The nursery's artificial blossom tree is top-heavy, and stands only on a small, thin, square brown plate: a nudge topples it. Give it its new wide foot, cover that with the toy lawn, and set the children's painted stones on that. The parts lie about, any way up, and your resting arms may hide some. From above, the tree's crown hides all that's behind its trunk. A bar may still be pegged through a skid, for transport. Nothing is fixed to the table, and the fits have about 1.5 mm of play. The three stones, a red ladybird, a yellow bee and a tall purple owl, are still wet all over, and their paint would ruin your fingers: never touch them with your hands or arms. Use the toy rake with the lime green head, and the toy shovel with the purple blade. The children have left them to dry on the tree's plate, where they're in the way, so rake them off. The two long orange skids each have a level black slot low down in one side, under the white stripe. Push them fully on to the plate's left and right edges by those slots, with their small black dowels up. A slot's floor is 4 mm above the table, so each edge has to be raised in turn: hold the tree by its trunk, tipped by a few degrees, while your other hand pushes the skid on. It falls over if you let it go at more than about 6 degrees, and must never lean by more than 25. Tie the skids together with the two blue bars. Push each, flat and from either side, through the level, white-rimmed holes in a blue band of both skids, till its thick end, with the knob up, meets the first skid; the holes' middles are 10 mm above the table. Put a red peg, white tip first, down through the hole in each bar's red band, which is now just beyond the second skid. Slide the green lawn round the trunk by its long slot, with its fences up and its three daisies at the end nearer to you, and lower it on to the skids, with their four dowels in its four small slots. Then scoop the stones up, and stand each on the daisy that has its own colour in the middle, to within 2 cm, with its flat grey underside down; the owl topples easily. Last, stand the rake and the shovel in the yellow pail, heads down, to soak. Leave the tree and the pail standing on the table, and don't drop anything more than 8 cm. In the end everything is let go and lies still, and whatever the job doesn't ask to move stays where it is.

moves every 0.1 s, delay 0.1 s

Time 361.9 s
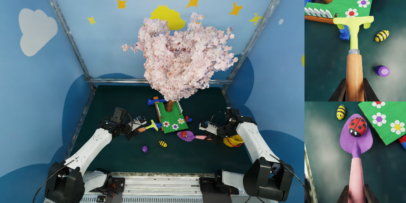C550 R576682337449585514533504594022 L480681347554577533547505412022

R466477534506519506490 L473503511504481495490
R469478530506517505490 L475503509503483496490
R467480529506520505490 L473502510504481495490
R466483528506524505490 L470502512504479495490
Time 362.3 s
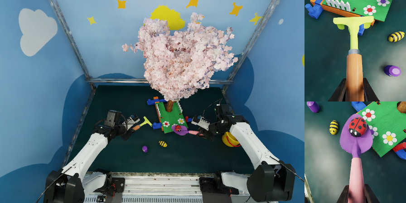C550 R567680343451585521545504589022 L473682350550574544562505422022

R465486524506525505490 L464504513505475494490
R468490518506525506490 L462503514505474494490
R475497507506528506490 L462502515506473494490
R477502497507529506490 L462501516506473494490
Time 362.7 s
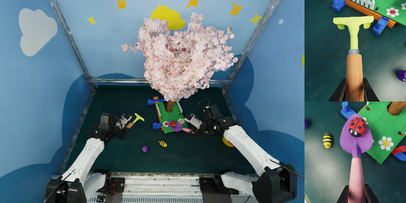C550 R557681345458586530562503579022 L462684353542571557579503439022

R483497500507522507490 L473500512505481495490
R487495502508520507490 L479499510505485496490
R489495505508518507490 L483499507504488497490
R487498499508516507490 L484501506504489498490
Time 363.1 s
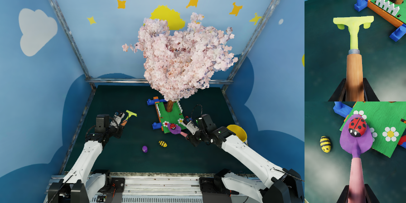C550 R553686339466586538576501565022 L455684357533567566590500456022

R488494501507512507490 L486501504503491499490
R489493509506510507490 L491500502503494500490
R489494514506507506490 L494500501503496500490
R488496514505504506490 L495500500503497500490
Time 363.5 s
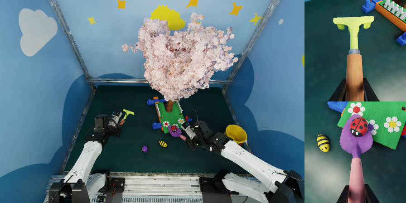C550 R552689336471586542582500557022 L452684359529566569593499462022

R487498513504502505490 L496501499502498500490
R486497513503501505490 L496501499
R485496514502500504490 L496500500
R484495514501500503490 L498500500
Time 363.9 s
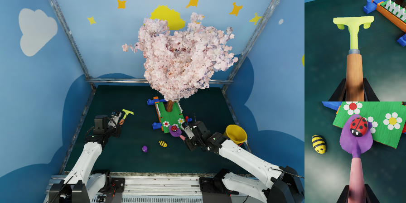C550 R552693337473587541584500555022 L451684358528565570593499464022

R484492514501500503490
R487492511
R490492507501499503490
R491492505502499503490
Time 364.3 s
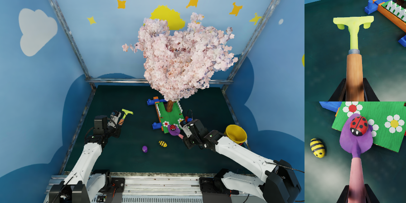C550 R551693339474588540584500554022 L451684358528565571593499464022

R491492505502499503490
R491492505502499503490
R492492505502499503490
R493493504502499503490
R494493504502499503490
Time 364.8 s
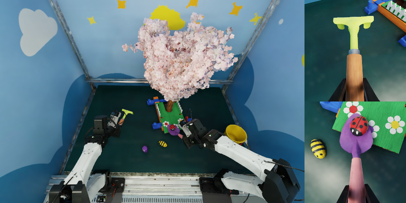C550 R550693339474588540584500555022 L451684359528565571593499464022

R495494503502499503490
R496495503
R497496503
R497497502
